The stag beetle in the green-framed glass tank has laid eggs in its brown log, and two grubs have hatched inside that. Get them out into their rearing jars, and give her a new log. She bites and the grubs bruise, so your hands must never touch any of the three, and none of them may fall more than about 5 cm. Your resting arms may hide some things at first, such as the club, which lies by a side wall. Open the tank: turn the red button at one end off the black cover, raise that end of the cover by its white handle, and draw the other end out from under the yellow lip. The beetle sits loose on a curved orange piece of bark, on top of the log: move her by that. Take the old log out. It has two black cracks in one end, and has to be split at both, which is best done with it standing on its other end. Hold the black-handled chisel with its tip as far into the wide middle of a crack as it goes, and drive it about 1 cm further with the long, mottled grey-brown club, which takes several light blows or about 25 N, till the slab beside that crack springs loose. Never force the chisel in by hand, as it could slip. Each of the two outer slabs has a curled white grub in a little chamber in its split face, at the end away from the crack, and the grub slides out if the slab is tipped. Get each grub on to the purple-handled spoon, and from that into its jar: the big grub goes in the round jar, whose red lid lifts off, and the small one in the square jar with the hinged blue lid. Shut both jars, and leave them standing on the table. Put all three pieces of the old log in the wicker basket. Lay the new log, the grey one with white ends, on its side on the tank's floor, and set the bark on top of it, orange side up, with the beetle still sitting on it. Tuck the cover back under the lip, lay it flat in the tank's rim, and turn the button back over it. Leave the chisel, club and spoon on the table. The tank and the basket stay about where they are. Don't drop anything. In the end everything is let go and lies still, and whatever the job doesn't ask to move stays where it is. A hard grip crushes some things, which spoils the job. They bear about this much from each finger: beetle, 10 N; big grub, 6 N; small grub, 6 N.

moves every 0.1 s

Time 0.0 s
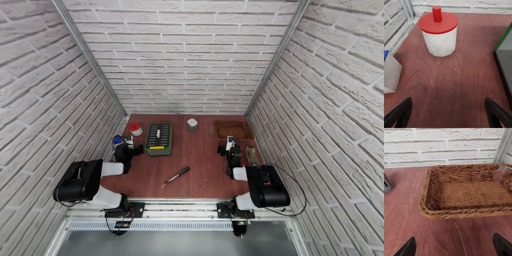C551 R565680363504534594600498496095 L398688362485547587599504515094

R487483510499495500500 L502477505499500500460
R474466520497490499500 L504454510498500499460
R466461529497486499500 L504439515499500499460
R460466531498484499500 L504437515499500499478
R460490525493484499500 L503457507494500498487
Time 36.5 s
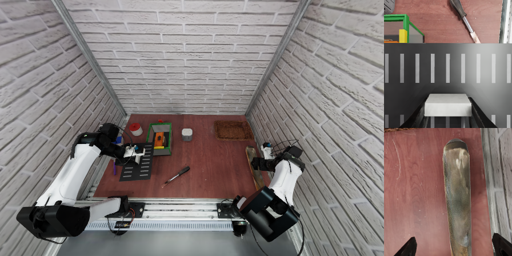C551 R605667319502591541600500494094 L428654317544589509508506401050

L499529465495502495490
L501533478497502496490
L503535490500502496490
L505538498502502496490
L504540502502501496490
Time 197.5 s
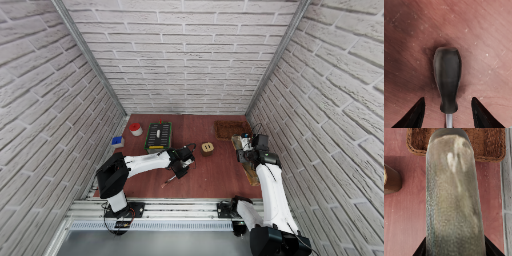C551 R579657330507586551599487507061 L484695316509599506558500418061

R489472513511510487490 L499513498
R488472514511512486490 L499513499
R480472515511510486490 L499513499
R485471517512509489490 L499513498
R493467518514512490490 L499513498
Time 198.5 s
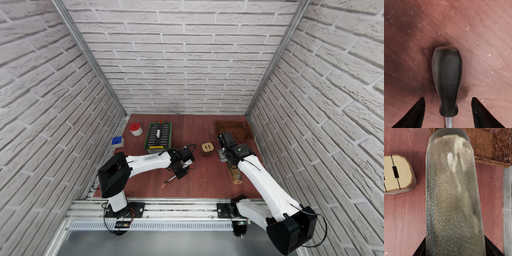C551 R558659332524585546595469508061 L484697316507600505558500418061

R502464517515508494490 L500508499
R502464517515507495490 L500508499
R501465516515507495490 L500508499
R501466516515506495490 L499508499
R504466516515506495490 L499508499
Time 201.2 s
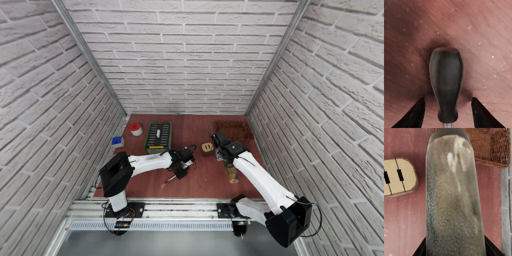C551 R555658333528585545594466506061 L484698315507600504558500419061

hold
R501498501
R504490504505501498490
R505483508508502498490
R506482509509502498490
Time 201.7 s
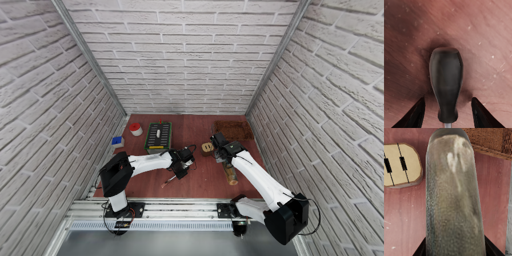C551 R553662331525588540594469510061 L484698315507600504558500419061

R506482509509502497490 L500501500
R506482509509502497490
R507482509509502497490
R507482510509502497490
R507482509509502497490
R507482509509502497490
R507482510509502497490
R507482510509502497490
R507482510509502497490
R506482509509502497490
R506482509509502497490
R506482509509502497490
R507482509509502497490
R507482509509502497490
R506483509509502497490
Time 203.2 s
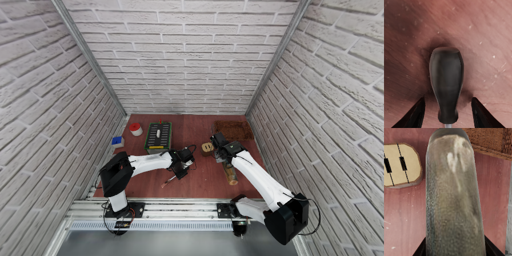C551 R553662331525588540594468510061 L483699315506600504559500419061

R506483509509502498490
R505483509509502498490
R505483509508502498490
R505483509508502498490
R505483509508502498490
R505483509508502498490
R505483509508502498490
R505483509508502498490
R504484508508502498490
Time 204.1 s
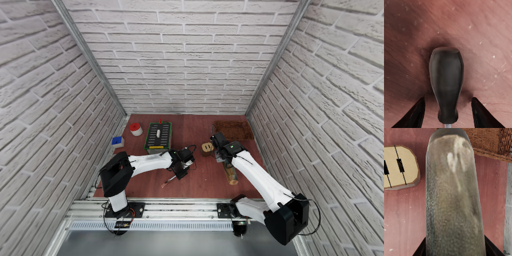C551 R554661331527587541594467509061 L483699315506600504558500419061

R503486507507501499490
R501490505505501500490
R500494504
R499496503
R499496503
R499496503
R499496503
R499496503
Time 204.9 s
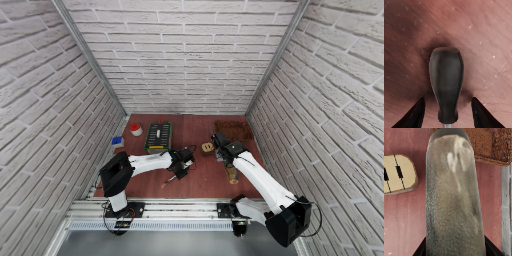C551 R555659332528585544594466507061 L483699315506600504558500419061

R500497503
R500498502
hold
hold
R501491505504501499490
R505475512512503498490
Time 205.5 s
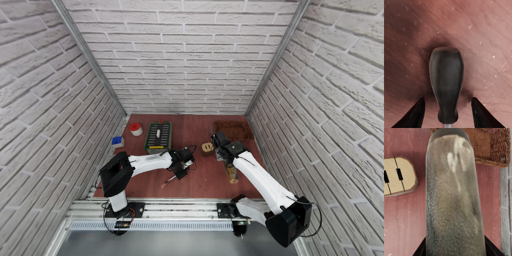C551 R555658333528585545594466506061 L483699315506600504558500419061

R507468515515504497490
R506473512513504498490
R503484508508503499490
R501495504503501499490
R499500502
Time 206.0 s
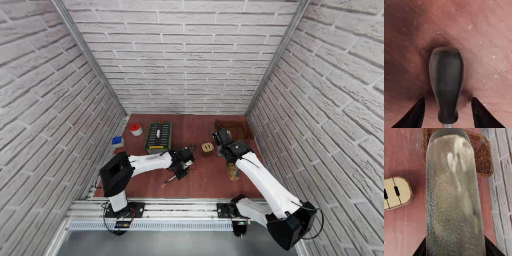C551 R557650336532578554593463499061 L483699315506600504558500419061

R499500502
R499500502
R499500502
R499500502
R499500502
R499500502
R499500502
R499500502
R499501502
hold
L500500500500500500460
L501500500500500500460
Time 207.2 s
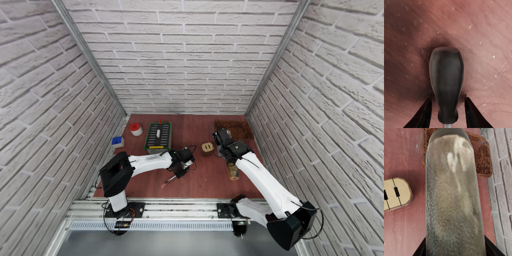C551 R557650336532577555593463498061 L483699315506600504558500419035

L500500500500500500460
L500500500500500500473
L501500500500500499474
L501500500500500499474
R500501499
R501500498
R501500498 L500485500
R501500498 L500470500
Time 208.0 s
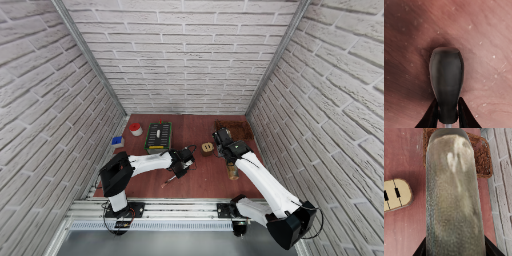C551 R557650337532577555593463498061 L483699315506600504558500419026

R501500498 L501455501
R501500498 L503456502
R501500498 L504448503502500497490
R501500498 L501445500
R501500498 L500439499
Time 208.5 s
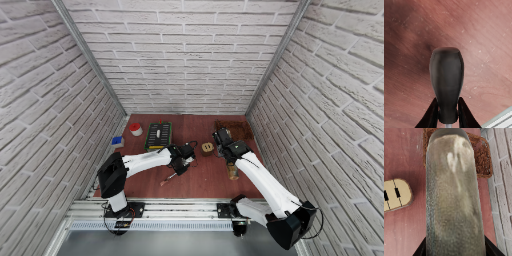C551 R557650337532577555593463498061 L485687316505600504558500419026

L499450499
R501500498 L501450502503501494490
L503450504504501491490
L508446508505502489490
L517443514509503482490
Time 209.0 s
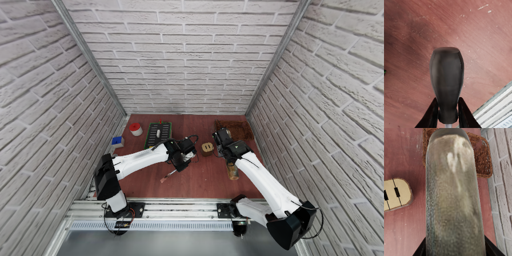C551 R557650337532577555593463499061 L487674318510599507558500418026

L521445518511505478490
L524449521512505475490
L528451526514506472490
L532452527515506470490
L533453527515507470490
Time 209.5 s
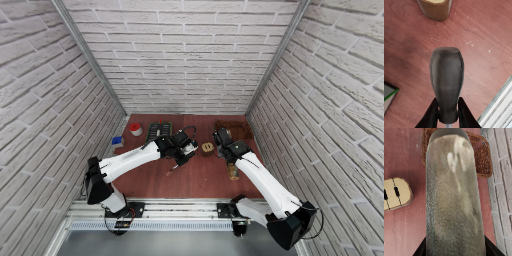C551 R557650336532577555593463499061 L494664324533593517554496416026

L534452527515507469490
L535449528516507468490
L536446528517507467490
L537441528519508467490
L537438528520508466490
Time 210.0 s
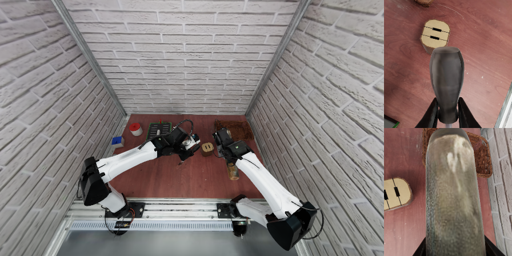C551 R557650336532577555593463499061 L504658333558578524548491413026

L536435528520508465490
L535433528521508465490
L535430528521508464490
L536429528522508464490
L535432527521508465490
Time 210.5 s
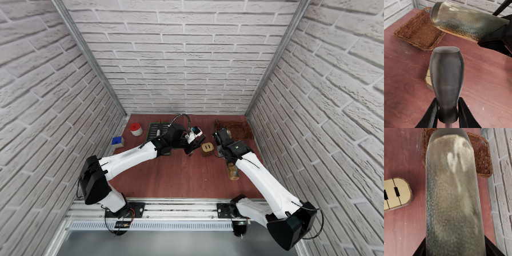C551 R557650336532577555593463499061 L515647342580552531541491409026

L534437527520507466490
L532439526519507466490
L530438525520507466490
L527435523520507466490
L519437516518506472490
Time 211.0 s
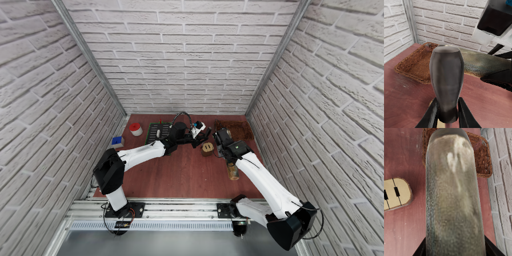C551 R557650336532577555593463499061 L525643351591527531534491406026

L514445513518505474490
L511450511518504476490
L508454509517503478490
L504464507514502483490
L500467503512502486490
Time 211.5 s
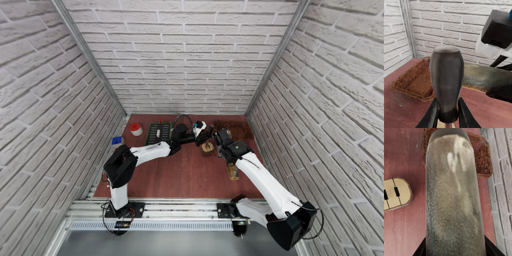C551 R557650336532577555593463499061 L531642355595510530530493405026

L498470502511502488490
L497475501510502490490
L497480502509501491490
L497482502508501492490
L497482502508501492490
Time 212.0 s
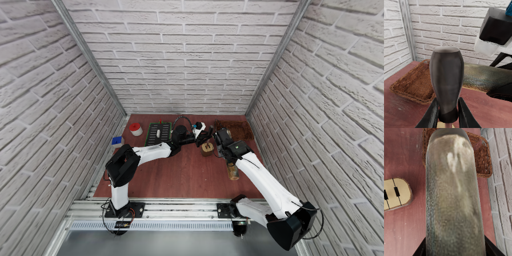C551 R557650336532577555593463499061 L531643355596506529529494405026

L497479502508501492490
L497476502509501492490
L497474502509501492490
L497473502509501493490
L496473502508501493490
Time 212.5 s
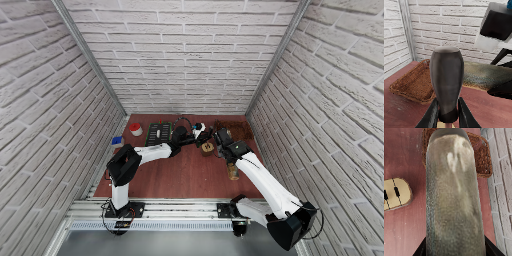C551 R557650336532577555593463499061 L531644355596505529529494405026

L496474502508500493490
L496474502508500493490
L497474502508500493490
L497472502508500493490
L497472503508500493490
L497472503508500493490
L497472503508500493490
L497472503508500493490
L497472503508500493490
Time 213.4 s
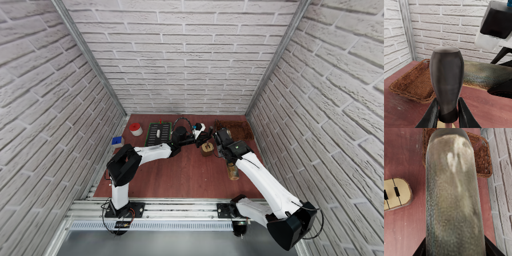C551 R557650336532577555593463499061 L531644355596505529529494405026

L497473502508500493490
L498475501507501494490
L499480500505501495490
L500483499504501496490
L500484499504501497490
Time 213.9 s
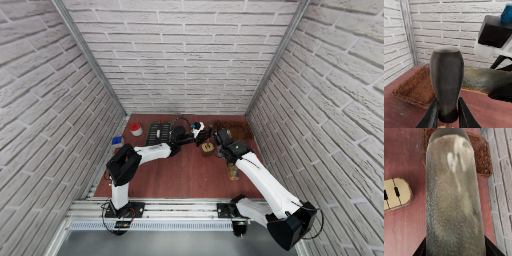C551 R557650336532577555593463499061 L530641356596500529529497404026

L500485499503501497490
L500486500503501498490
L500486500503500497490
L500486500503500497490
L500486500503500497490
L500486500503500498490
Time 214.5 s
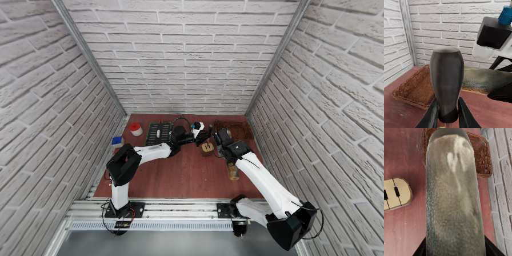C551 R557650336532577555593463499061 L530641356596500529529497404026

L500487500503500498490
L500487500503500498490
L500487500503500498490
L500487500503500498490
L500487500503500498490
L500487500503500498490
L500488500503500498490
L500490500
L499492500
L499494499
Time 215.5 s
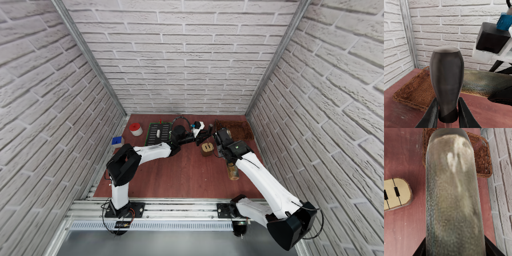C551 R557650336532577555593463499061 L531639356596498529529499404026

L499494499
L499494499
L499494499
L499494499
L499494499
L499495499
L499495499
L499495499
L499499500500500500490
L498502501500500501490
L498504501499500502490
L497507502499500503490
L497510502498500504490
L498511502498500504490
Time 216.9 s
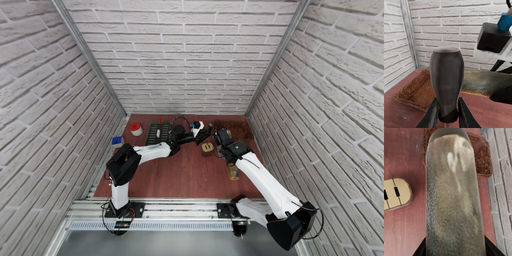C551 R557650336532577555593463499061 L530639357596498529529500404026

L499511501497501504490
L499510500497501503490
L500509500497501503490
L500508500498500503490
L500508500498500503490
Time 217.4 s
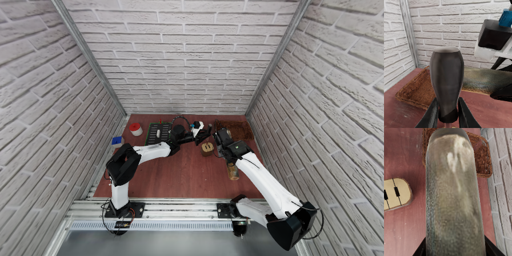C551 R557650336532577555593463499061 L530640357596499529529500404026

L500508500497500503490
L500508500497500502490
L500507500497500502490
L500507500497500502490
L500507500497500502490
L500507500497500502490
L500507500497500502490
L500507500497500502490
L500506500498500502490
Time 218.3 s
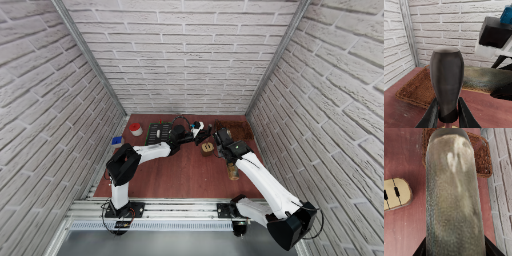C551 R557650336532577555593463499061 L530640357596500529529500404026

L500505500
L500504500
L500502500
L500502500
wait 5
R498485501502497504490 L500506500
R497470502505495509490 L500510499
R495463503506493511490 L500512499
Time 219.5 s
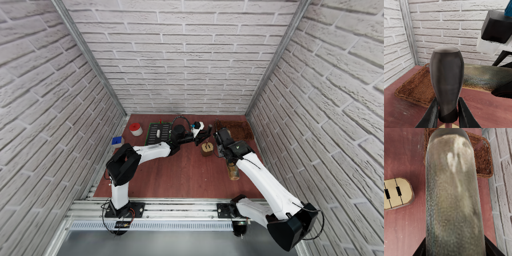C551 R557648336529578556594465500061 L530641357596502529529499404026

R493450504509491514490 L500515499
R491446505510490516490 L500518499
R490453504508489515490 L500520499
R489453504508488515490 L501522499
R486452503508486516490 L501524500
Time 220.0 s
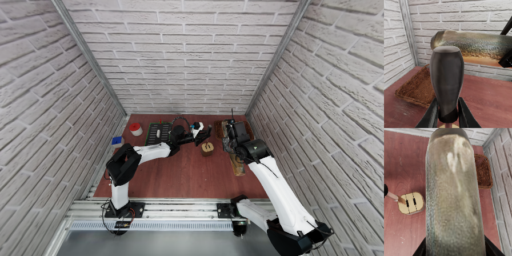C551 R557633338516575564598478502061 L529641356596501529529500404026

R485454503508487516490 L501526500
R482449505510486517490 L502529500
R479447507511485517490 L502532501498500502490
R479450508510486516490 L502532501497500502490
R471453514510486515490 L501532500498500502490
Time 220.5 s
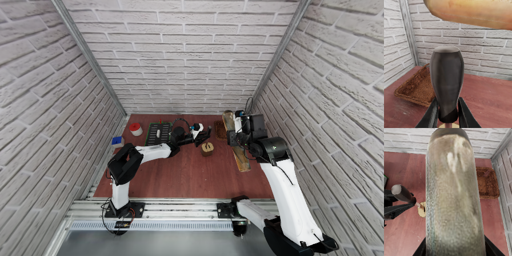C551 R555616338498570571599494509061 L529644356596500529529500404026

R463458520509486515490 L501532500498500502490
R462464520508487513490 L501530500
R457470523508489512490 L501530500
R456475522507491510490 L501530500
R457476523507493509490 L501529500
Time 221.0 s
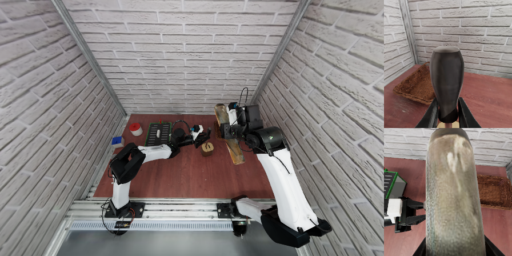C551 R544611344486569571598501518061 L529647356596500529529500404026

R469476520508496508490 L501527500
R476476519509498508490 L500525500
R479475517509498508490 L500523500
R477473518510498508490 L500523500
R476474518510497508490 L500524500498500502490
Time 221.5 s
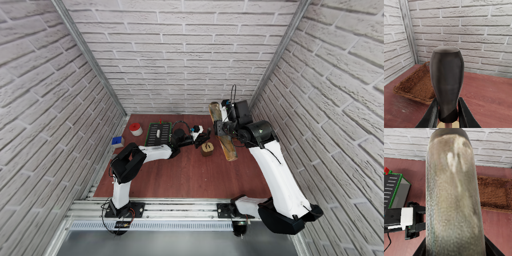C551 R538611347486570570598501518061 L530648357596500529529501404026

R477476517509497507490 L500524500498500502490
R479476516509497507490 L500523500498500502490
R480474516509497507490 L501524500497500502490
R481475515509497508490 L501524500497500502490
R481475515509497508490 L501524500497500502490
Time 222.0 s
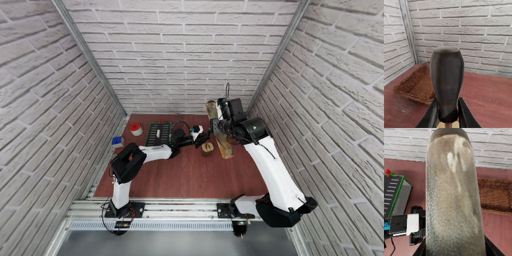C551 R534611350486570570598501518061 L530648356596500529529501404026

R483477513509497508490 L500523500497500502490
R484476512509497508490 L500523500498500502490
R486476511509497508490 L500521500498500502490
R487476511509497508490 L500516500
R487476511509496507490 L500513500
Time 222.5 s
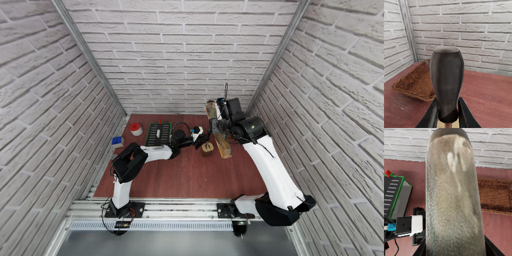C551 R534611350487570570598501517061 L530651356596500529529500404026

R486476511509496507490 L500513500
R486476511509496507490 L500513500
R486476511509496507490 L500514500
R486476510509496508490 L500514500
R486476510509496508490 L500514500
R487478509508496507490 L500514500
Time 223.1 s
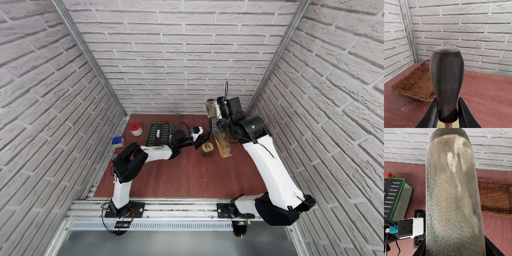C551 R533610351486568572598501517061 L530651357596500529529500404026

R488481508507496507490 L500513500
R488482507507496506490 L500509500
R488484507506496506490 L500506500
R488484507506496506490 L500506500
R489484507506496506490 L500506500
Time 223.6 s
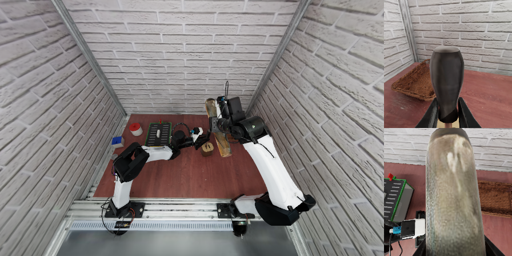C551 R533609351486568572598502518061 L530652356596500529529500404026

R489484507506496506490 L500506499
R488484507506496506490 L500506500
R488484507506496506490 L500506500
R489484507506496506490 L500506500
R489484507506496506490 L500506500
R488484507506496506490 L500506500
R489484507506496506490 L500506500
R500500500500500500490 L500500500500500500490
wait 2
R497498501
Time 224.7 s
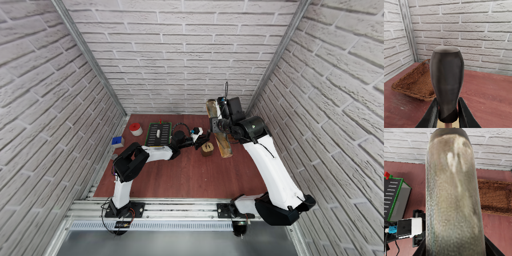C551 R534610351488569572599500516061 L530652356596500529529500404026

R496497502
R495497502501498502490
R495497502501498502490
R495496502502498502490
R495496502502498502490
R495497502502498502490
R495496502502498502490
R495496502502498502490
R495497502502498502490
R495497502501498502490
R495497502502498502490
R495497502502498502490
R495497502502498502490
R495497502501498502490
R495497502501498502490
R495497502502499502490
R496496502502499502490
R496497502502499502490
R497497503501499502490
R497497503501499502490
R497496503502499502490 L500503500499500501490
R497496503502499502490 L500506500498500502490
R497497503501499502490 L500506500
R497497503501499502490 L500506500
R497497503502499502490 L500506500
R497496503502499502490 L500506500
R497497503501499502490 L500506500
R497497503501499502490 L500506500
R497497503501499502490 L500506500
R497497503502499502490 L500505500
R497496503502499502490 L500505500
R497497503501499502490 L500505500
R497497503501499502490 L500505500
R497497503501499502490 L500505500
R497497503501499502490 L500505500
R498497502 L500505500
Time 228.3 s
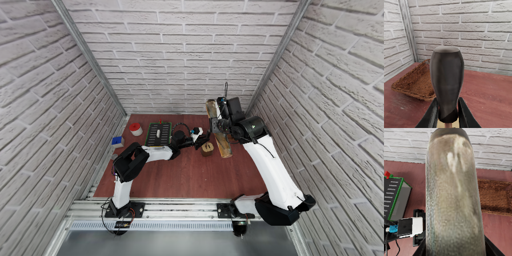C551 R534610350488569571599500517061 L530652356596500529529500404026

R500499501501500501490 L500505500
R501499500500500500490 L500505500
L500505500
L500504500
L500503500
L500503500
L500503500
L500503500
L500503500
L500503500
L500503500
L500503500
L500503500
L500503500
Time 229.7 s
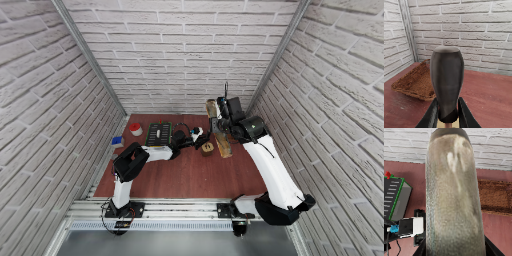C551 R534610350487569571599500517061 L530652356596500529529500404026

L500503500
L500503500
R496497502502499502490 L500502500
R492494504503498503490 L500501500
R490492505504498504490 L500500500500500500490
R488490506505497505490
R487488507506497505490 L500499499
R487487508506497505490 L500498500501500499490
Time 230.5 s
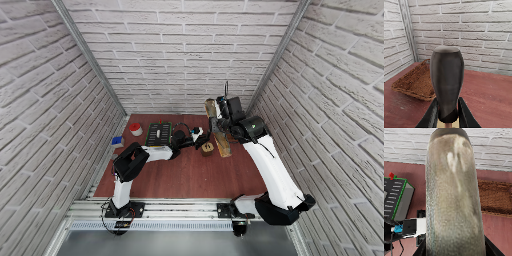C551 R533609351485568572598502518061 L530652357596500529529500404026

R487487508506497506490
R486487508506497506490 L500498499
R488489506505498505490 L500498500
R490491505505498504490 L500498500
R491492504504499503490 L500498500
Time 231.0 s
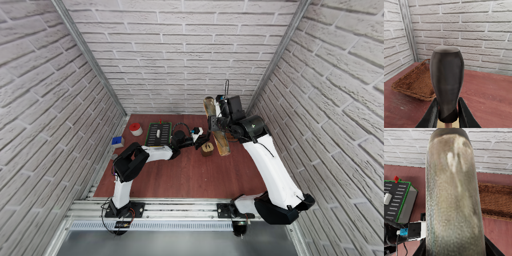C551 R531608352482566573598504520061 L530652357596500529529500404026

R492492504504499503490 L500498500
R492493503504499503490 L500498500
R492493503504499503490 L500498499
R492493503504499503490 L500498500
R492493503503499503490 L500498500
R492494503503499503490 L500498499
R494494503503499502490 L500498500
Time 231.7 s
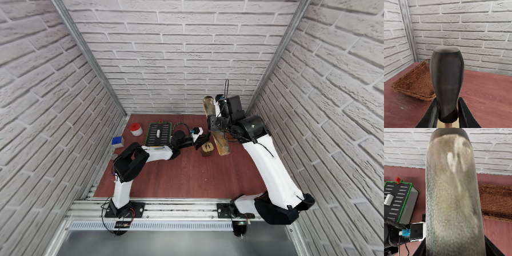C551 R530607352482565574598505520061 L530652357596500529529500404026

R495495503503499502490 L500498500
R495495503503499502490 L500498500
R495495503502499502490 L500498500
R495496502 L500498500
R495496502 L500498500
R496496502 L500498500
R496496502 L500498500
R496496502 L500498500
R496496502
R496496502
R496496502
R496496502
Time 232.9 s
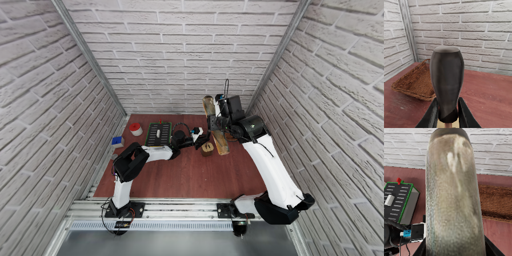C551 R530607353481565574598505521061 L530652357596500529529500404026

R496496502
R495517506496500499490
R495565511484500492490
R497611509471500486490
R499603505473500487490
R504592497474499488490
R505545492486499494490
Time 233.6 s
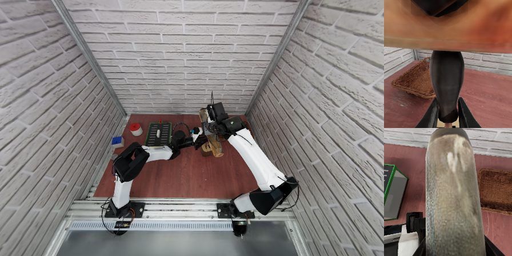C551 R527629358487577562598500520061 L529653357596501529529498404026

R508542486485499493490 L501495498503501499490
R509542483484499493490 L501495497503501499490
R509542482484499493490 L501495497503501499490
R509542482484499493490 L501495497503501499490
R509542482484499493490 L500495498503501499490
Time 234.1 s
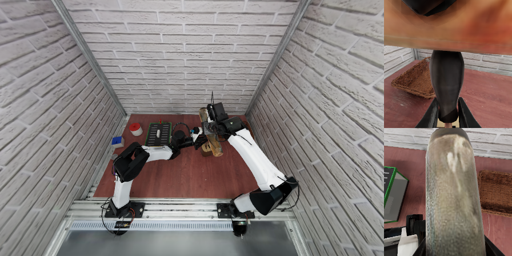C551 R527629359487576563598501520061 L529653357596501530530498405026

R510542481483499493490 L500495498504501499490
R509542481483499492490 L500495498504501499490
R510542481483499492490 L501495497504501499490
R510542481483499492490 L501495498503501499490
R510542481483499492490 L500495498504501499490
R509542481483499492490 L500495498504501499490
R510542481483499492490 L500495498503501499490
R509541481483499493490 L501495498504501499490
R500500500500500500490 L501495497504501499490
L501495497504501499490
L500495498504501499490
R500502499 L500495499503500499490
R501477494504500502490 L500495500
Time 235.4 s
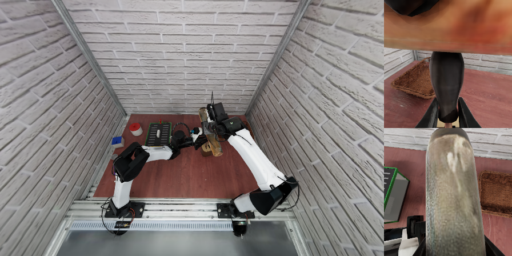C551 R527629359486576564598501520061 L529653357596501528528499404026

R505431482514499507490 L500495500
R508407474519499510490 L499495501
R508416477518500509490 L500495501
R508442479514500507490 L500495500
R506475483506500503490 L500495500
